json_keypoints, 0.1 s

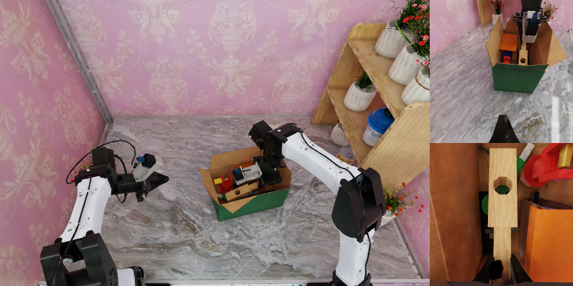R 319 -84 124, -4 15 -99, 97 25 0, 17. L 288 225 204, 35 -84 -41, -92 -38 1, 0. Camera -117 69 891, 62 0 -78, 0 -100 0
{"right": {"points": [323.6, -101.7, 242.7, 301.1, -88.8, 124.1, 337.0, -79.5, 124.1]}, "left": {"points": [246.3, 326.7, 253.0, 278.6, 221.6, 203.9, 297.1, 229.3, 203.7]}}

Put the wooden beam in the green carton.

{"right": {"points": [326.7, -103.2, 225.6, 306.6, -90.5, 107.4, 328.9, -84.9, 106.5]}, "left": {"points": [246.4, 326.7, 253.2, 278.7, 221.7, 204.0, 297.1, 229.3, 203.9]}}
